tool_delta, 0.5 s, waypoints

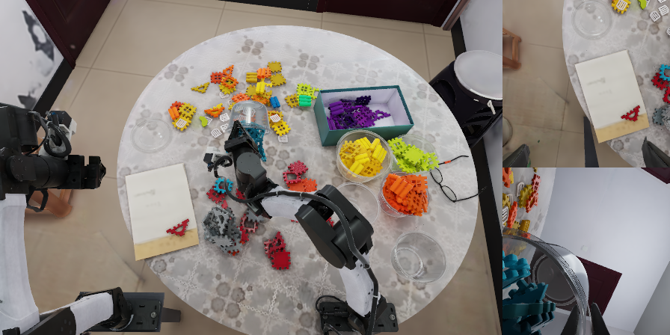R -19 742 500, -16 -1 99, -41 -91 -8, 8. L -354 613 292, 2 89 45, 100 -2 -1, 92. Camera 927, 2 90 44, 100 -2 0

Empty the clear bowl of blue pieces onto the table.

R486524497497496501492 L500500500500500500500
